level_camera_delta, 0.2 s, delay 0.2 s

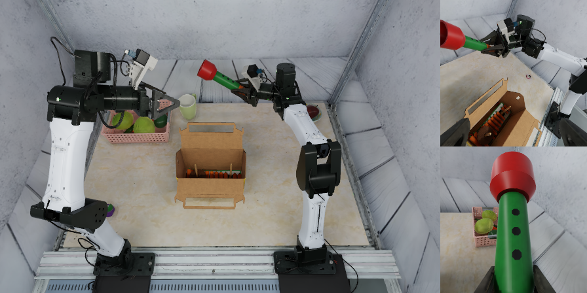R 45 635 678, -93 13 35, 32 -20 92, 35. L -144 477 469, 83 42 37, 54 -41 -74, 92. Camera 950, -1 83 55, 100 2 0

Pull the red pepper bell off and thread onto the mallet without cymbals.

R500447440515499511465 L499500504501498501501
